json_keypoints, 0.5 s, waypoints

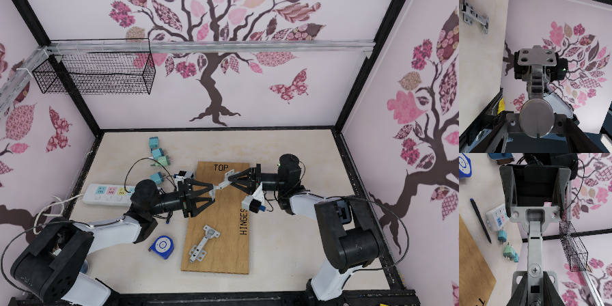R 329 -63 200, 9 99 -4, 16 3 99, 16. L 277 7 206, 21 -98 -1, 18 3 98, 62. Camera -118 -52 883, 63 0 -77, -2 -100 -1
{"right": {"points": [317.4, -182.5, 204.8, 325.8, -63.7, 182.0, 331.4, -62.7, 217.4]}, "left": {"points": [251.6, 124.2, 206.7, 284.3, 8.2, 246.1, 269.3, 5.5, 165.9]}}

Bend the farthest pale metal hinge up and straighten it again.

{"right": {"points": [318.1, -182.1, 204.7, 327.0, -63.0, 189.6, 330.2, -62.4, 209.3]}, "left": {"points": [256.0, 117.5, 206.8, 285.7, 0.9, 225.6, 278.8, -0.2, 185.5]}}
